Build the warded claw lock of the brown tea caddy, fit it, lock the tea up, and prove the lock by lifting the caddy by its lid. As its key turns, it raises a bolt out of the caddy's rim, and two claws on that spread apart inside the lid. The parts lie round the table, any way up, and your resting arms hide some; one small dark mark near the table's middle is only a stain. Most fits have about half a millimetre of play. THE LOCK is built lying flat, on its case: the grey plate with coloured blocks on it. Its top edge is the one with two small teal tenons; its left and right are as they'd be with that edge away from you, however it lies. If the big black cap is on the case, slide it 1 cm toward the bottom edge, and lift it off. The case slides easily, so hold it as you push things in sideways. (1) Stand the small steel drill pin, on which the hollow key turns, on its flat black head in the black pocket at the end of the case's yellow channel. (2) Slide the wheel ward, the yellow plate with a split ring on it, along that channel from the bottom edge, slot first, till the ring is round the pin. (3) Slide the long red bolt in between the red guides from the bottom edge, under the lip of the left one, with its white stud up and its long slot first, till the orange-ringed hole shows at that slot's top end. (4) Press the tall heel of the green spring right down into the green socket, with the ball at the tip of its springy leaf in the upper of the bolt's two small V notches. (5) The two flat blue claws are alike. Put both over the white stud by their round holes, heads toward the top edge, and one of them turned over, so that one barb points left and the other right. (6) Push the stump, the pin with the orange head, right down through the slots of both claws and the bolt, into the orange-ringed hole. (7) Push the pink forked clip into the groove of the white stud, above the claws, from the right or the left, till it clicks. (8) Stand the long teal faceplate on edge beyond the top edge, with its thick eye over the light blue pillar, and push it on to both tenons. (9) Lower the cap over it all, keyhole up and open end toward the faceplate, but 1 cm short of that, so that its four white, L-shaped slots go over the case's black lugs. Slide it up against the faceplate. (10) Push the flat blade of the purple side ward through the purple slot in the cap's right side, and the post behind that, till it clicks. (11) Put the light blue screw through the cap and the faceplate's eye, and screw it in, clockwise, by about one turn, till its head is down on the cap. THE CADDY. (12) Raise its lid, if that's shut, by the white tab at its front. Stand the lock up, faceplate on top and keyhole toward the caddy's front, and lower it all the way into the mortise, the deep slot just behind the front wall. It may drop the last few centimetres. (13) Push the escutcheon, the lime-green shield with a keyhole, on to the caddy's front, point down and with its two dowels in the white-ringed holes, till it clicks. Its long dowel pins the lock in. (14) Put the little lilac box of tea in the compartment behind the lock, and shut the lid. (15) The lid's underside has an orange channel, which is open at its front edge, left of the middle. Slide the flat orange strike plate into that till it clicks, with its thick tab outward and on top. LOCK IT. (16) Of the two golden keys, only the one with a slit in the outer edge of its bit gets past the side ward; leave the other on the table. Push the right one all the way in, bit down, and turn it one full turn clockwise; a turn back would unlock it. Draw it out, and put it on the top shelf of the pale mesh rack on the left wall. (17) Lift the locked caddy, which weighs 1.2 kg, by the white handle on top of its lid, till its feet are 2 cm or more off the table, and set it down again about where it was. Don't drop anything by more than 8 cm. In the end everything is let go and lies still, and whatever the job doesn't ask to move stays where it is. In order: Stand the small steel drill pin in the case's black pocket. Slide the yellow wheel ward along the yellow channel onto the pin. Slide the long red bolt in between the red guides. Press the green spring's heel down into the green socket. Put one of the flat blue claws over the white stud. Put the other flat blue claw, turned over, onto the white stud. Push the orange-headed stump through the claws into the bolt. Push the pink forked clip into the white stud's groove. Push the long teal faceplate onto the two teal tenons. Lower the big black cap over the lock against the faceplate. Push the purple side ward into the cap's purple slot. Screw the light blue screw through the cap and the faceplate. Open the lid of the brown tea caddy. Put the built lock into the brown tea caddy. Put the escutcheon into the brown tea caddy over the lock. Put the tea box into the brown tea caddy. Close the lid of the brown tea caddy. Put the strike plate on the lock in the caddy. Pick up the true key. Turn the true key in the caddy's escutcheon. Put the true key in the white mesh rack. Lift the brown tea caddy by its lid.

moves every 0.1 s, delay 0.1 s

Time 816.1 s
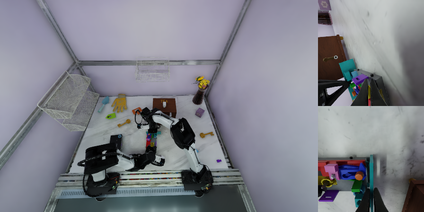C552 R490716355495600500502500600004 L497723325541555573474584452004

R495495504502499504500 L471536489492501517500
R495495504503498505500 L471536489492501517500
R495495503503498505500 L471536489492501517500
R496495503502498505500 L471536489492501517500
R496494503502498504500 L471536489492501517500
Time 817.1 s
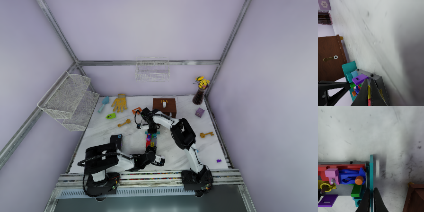C552 R488717355491600501500499600004 L497723325541555573474584452004

R499494501 L471536489492501517500
R499494501 L471536489492501517500
R499494501 L471536489492501517500
R499494502 L471536489492501517500
R500495502 L471536489492501517500
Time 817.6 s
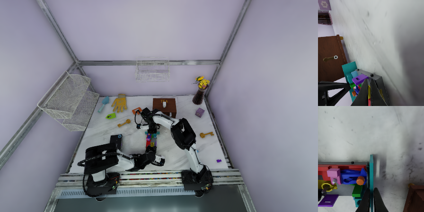C552 R487717355490599501499499600004 L497723325541555573474584452004

R500496502 L471536489492501517500
R500497502 L471536489492501517500
R500499502 L471536489492501517500
L471536489492501517500
L471536489492501517500
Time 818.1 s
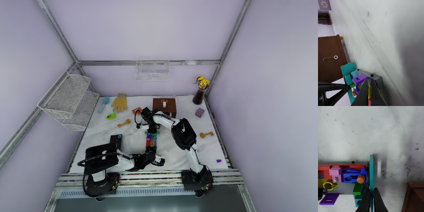C552 R487716355489599502500498600004 L497723325541555573474584452004

L471536489492501517500
L471536489492501517500
L471536489492501517500
L471536489492501517500
L471536489492501517500
R502501502501501499500 L471536489492501517500
R503502502 L471536489492501517500
R504503501501501498500 L471536489492501517500
R505503501 L471536489492501517500
R504503500 L471536489492501517500
R504503500 L471536489492501517500
R503503499 L471536489492501517500
R503503499 L471536489492501517500
R503503499 L471536489492501517500
R502502499 L471536489492501517500
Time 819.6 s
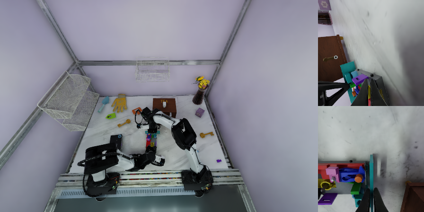C552 R488716355490599503500497600004 L497723325541555573474584452003

L471536489492501517500
L471536489492501517500
L471536489492501517500
R500500498 L471536489492501517500
R499500497499500500500 L471536489492501517500
R499500497 L471536489492501517500
R498499498 L471536489492501517500
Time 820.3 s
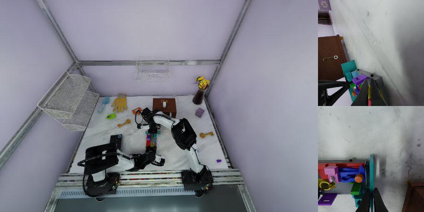C552 R489717355491600502501498600004 L497723325541555573474584452003

R498499498 L471536489492501517500
R498499498 L471536489492501517500
R498499499 L471536489492501517500
L471536489492501517500
L471536489492501517500
L471536489492501517500
L471536489492501517500
L471536489492501517500
L471536489492501517500
L471536489492501517500
L471536489492501517500
L471536489492501517500
L471536489492501517500
L471536489492501517500
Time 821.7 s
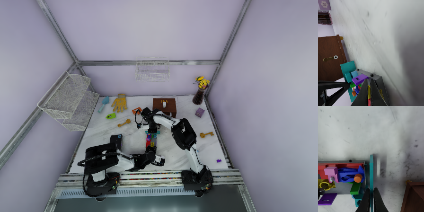C552 R488716355490599503501497600004 L497723325541555573474584452003

L471536489492501517500
L471536489492501517500
R500501500 L471536489492501517500
R500501498 L471536489492501517500
R499501497 L471536489492501517500
R500502496 L471536489492501517500
R500502495 L471536489492501517500
R500502494 L471536489492501517500
R500502493 L471536489492501517500
R500502493499499499500 L471536489492501517500
R501502492 L471536489492501517500
R501502493 L471536489492501517500
R502502493 L471536489492501517500
R502502493 L471536489492501517500
R502502493 L471536489492501517500
R501501495 L471536489492501517500
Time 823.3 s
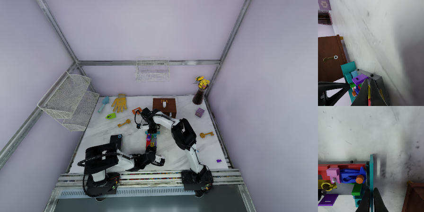C552 R488716355490600502500498600004 L497723325541555573474584452003

R501499497 L471536489492501517500
R501498499 L471536489492501517500
L471536489492501517500
L471536489492501517500
L471536489492501517500
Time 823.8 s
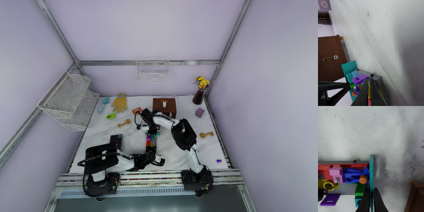C552 R488717353491600502500498600004 L497723325541555573474584452003

R500499500500500500514 L471536489492501517500
R500499500500500500505 L471536489492501517500
L471536489492501517500
R500501500499500500495 L471536489492501517500
R500502500 L471536489492501517500
R500502500 L471536489492501517500
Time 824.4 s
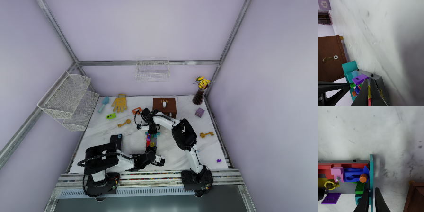C552 R488716353490600502500498600008 L497723325541555573474584452003

R500502500 L471536489492501517500
R500502501 L471536489492501517500
R500502501 L471536489492501517500
R499502502 L471536489492501517500
R500502502 L471536489492501517500
R500502501 L471536489492501517500
R500503501 L471536489492501517500
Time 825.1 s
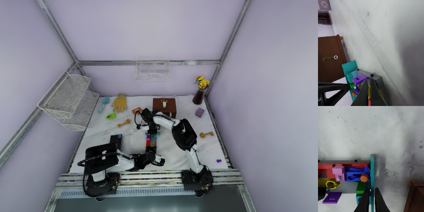C552 R488716353490600502500498600008 L497723325541555573474584452003

R500503500 L471536489492501517500
R500503500 L471536489492501517500
R500503500 L471536489492501517500
R500503501 L471536489492501517500
R500503501 L471536489492501517500
R500502500 L471536489492501517500
L471536489492501517500
L471536489492501517500
L471536489492501517500
R500500499 L471536489492501517500
R500500498 L471536489492501517500
R500500496 L471536489492501517500
R501500496 L471536489492501517500
R501500496 L471536489492501517500
R501500496 L471536489492501517500
R501500496 L471536489492501517500
R501500496 L471536489492501517500
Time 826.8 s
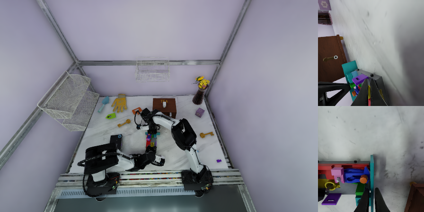C552 R488717353491600501500499600008 L497723325541555573474584452003

R500499496 L471536489492501517500
R499498498 L471536489492501517500
R499496499 L471536489492501517500
R500496499 L471536489492501517500
R500495499 L471536489492501517500
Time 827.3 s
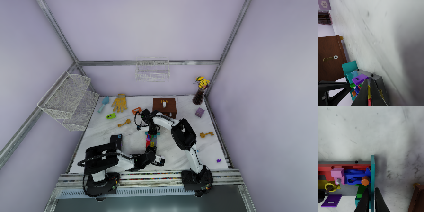C552 R488718352491600501500499600008 L497723325541555573474584452003

R500495499 L471536489492501517500
R500496499 L471536489492501517500
R500496499 L471536489492501517500
R500498500 L471536489492501517500
R501499500 L471536489492501517500
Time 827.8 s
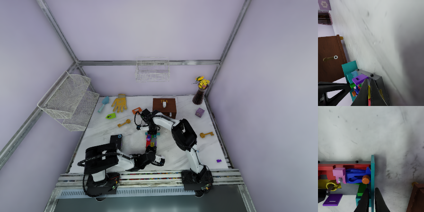C552 R488717352490600502500498600008 L497723325541555573474584452003

L471536489492501517500
L471536489492501517500
L486518494496501509500
L500500498500500500500
L500496498
L499493498
L493478496500498501500
L487461494500497500500
L463456492495489498500
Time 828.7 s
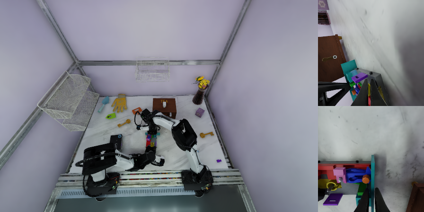C552 R488716352491600502500498600008 L496721325540557572471582451003

L441459491489480497500
L420475491482472499500
L408492490476467502500
R499500502 L405503494474464503540
R498499503 L410504494472463502540
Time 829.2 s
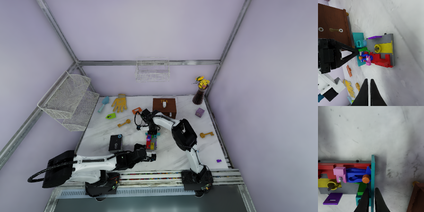C552 R488716352491600501500499600008 L476706322527566570491574433013

R498497503 L422500495473463499540
R498495503 L432495496475463496540
R498488503 L441495497476464495540
R498480502 L446496498477464494524
R499464491505505497500 L454496501478465493509
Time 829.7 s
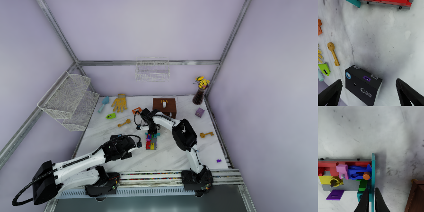C552 R488713352492600500500500600008 L444706324496588547535546418093

R502451478508511493500 L460496503480465493500
R506444459515520489500 L467498507481466493500
R508443447522527487500 L471498509482465493500
R514449443528532491540 L475498512482465493500
R520458445532536494540 L477498514483464493500
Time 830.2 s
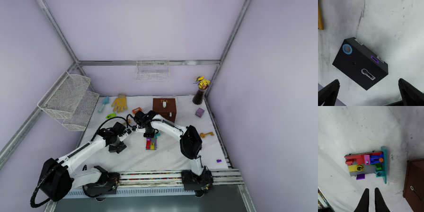C552 R487694337499599514513486598016 L430706328487597521572524434095

R523463453534537501540 L481498516484464493500
R520462459537537509540 L483499516484463494500
R517461463538534518539 L486500518484462494500
R515458465538531525520 L488501519484462495500
R512460471534526530506 L492501519484463496500
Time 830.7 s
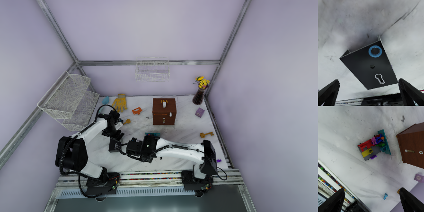C552 R492678309502588548544456579092 L421708339491599493596506473095

R510461475531523532500 L496501518484464496500
R507470487525519528500 L499499511487472497500
R504477495520515523500 L500498504489478498500
R502486505515511515500 L501495495492487499500
R501491509512508510500 L500494493494492500500
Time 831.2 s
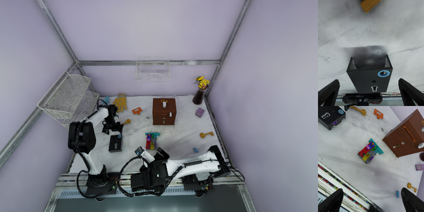C552 R495667296489572568570457557094 L419711348502597478600500508095

R499493509510505506500 L499494493496496501500
R498495508509503504500 L498495494497497501500
R498495507508501503500 L498495495497498501500
R497496506508501503500 L498495495498498501500
R497496505507500502500 L498496496
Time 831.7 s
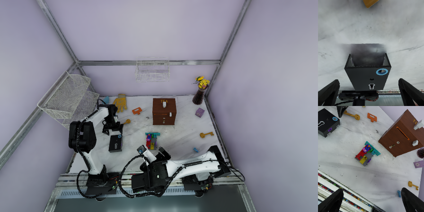C552 R496666297489569572575458551094 L419710347504597475599499513095

R496496504505500502500 L498498497
R497498503503500502500 L498498499
R497500501 L499498500
R498501500
hold
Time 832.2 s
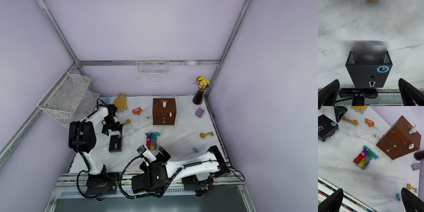C552 R496665299488564576576457549094 L419710346504596474599500514095

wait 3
L501497496
L502495492500501500500
L503493489
L503492486
L502493487
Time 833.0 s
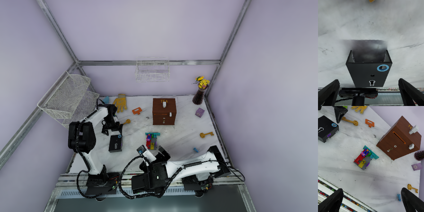C552 R495665299488564576576457549094 L419709346504597474599500514095

L502496489
L502499492
L502500492
L502500493
L502500493
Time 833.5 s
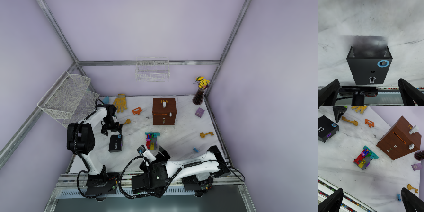C552 R495665299488564576576457549094 L419708344504596474599500514095

L502499495
L501499497
hold
hold
hold
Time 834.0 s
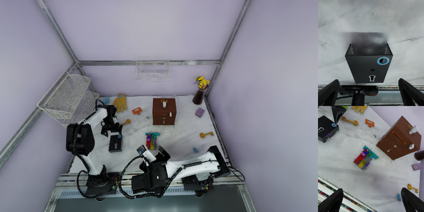C552 R495665299488564576576457549094 L419707343504596474599500514095

hold
L500510499
L499519499500501501500
L499518501
L500519506503501501500
L500520508504501501500
L499521507503501501500
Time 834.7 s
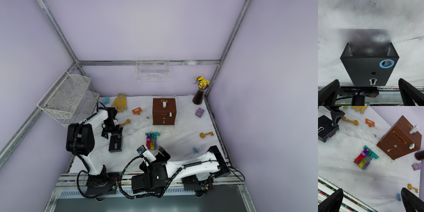C552 R495665298488565575576457549094 L420712340503596471599501513095

L499517507503501501500
L498515509503500501500
L498516508
L498517506
L498517505
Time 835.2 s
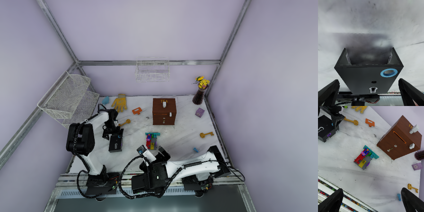C552 R495665298488565575576457549094 L420716340503596473599500513095

L499517505
L499517505
L499515505
L498512505
L498510505500501501494
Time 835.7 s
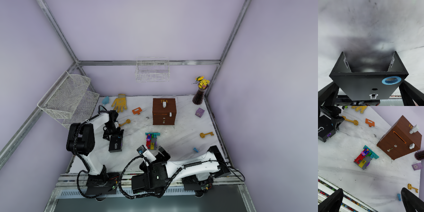C552 R495665298488565575576457549094 L420718340503597474599500513095

L498510505500501501494
L498510505500501501488
L498510505500501501488
L499508504500501501488
L499508504500501501494
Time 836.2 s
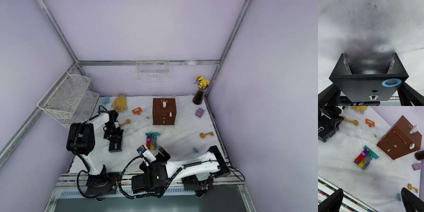C552 R495665298488565575576457549094 L420719340503597474599500513087

L499508504500501501494
L499508504500501501494
L499508504500501501504
L499508504
L499508504
L499508504
L499508504
L499508504
L499508504
L499504502500500500500
L500500499
L499496501
L498492503499501501500
L505475502500499500500
L512459501502497499500
L536455496505492494500
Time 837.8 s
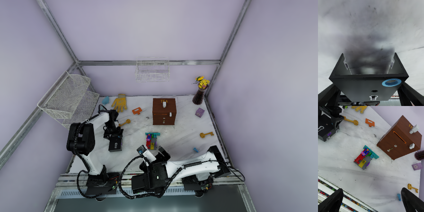C552 R496665298488565575576457549094 L421716341503597475599501513087

L557455491508487490500
R498506509 L572458487508483485500
R497513518 L577462487507480482500
R493528534 L577466488503478480500
R491537548 L577467490501478478500
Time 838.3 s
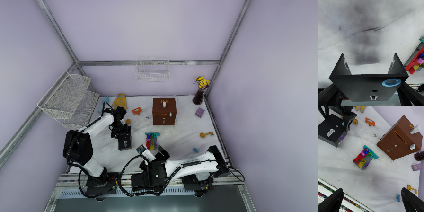C552 R495668301490565576575455549094 L442703338515598486597488523087

R487531543499499505500 L579466493498479476500
R482521532500497508500 L581463495497480475500
R479508518500496509500 L579459499496483475500
R483503511500496508500 L577458500494485475500
R488499506500497507500 L561464502494488478500
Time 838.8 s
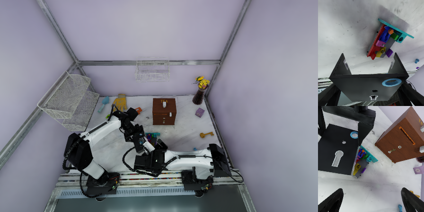C552 R495680315493565575573452548094 L470694333538591487586470541087

R493498505500499506500 L547473503494491483500
R496498502500500506500 L530482504496494488500
R497497502500500506500 L520485504497496491500
R498497502500500505500 L515485504499499492500
R499497502500501505500 L513485505501500492500
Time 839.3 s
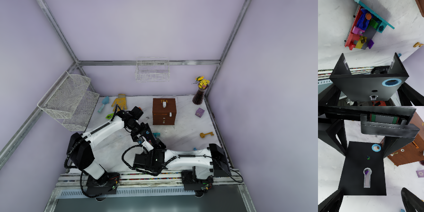C552 R492681316490565575573454550094 L482690332549586486578464551087

R500497502500501504500 L512486505501500493500
R500498502500501503500 L511487505501500493500
L510489505502500494500
L507493503501500496500
L504496501
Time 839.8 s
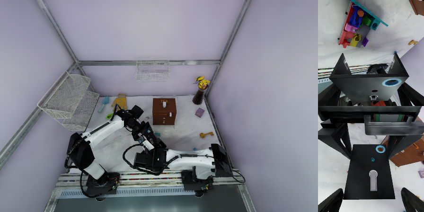C552 R492680317488565575576457549094 L484687333554583486576460551087

L501498501
hold
hold
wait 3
R500504505
R500507509500499500500
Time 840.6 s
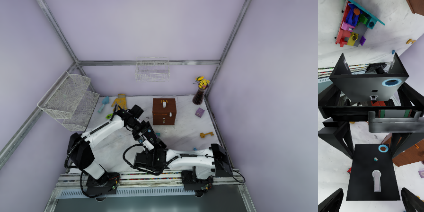C552 R492680317488565575576457549094 L485686334555582486575458551087

R500507510
R497505508
R494502506500498503500
R494502506500498503500
R495502506
